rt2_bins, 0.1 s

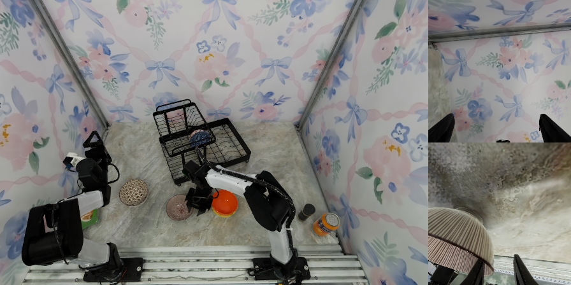R 199 24 58, -27 31 -91, -31 -93 -22, 32. L 413 412 247, 95 30 9, -6 -12 99, 93. Camera -125 -42 895, 64 -2 -77, -1 -100 2

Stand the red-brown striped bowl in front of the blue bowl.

0 128 128 128 128 128 128 177 128 128 128 128 128 128 0
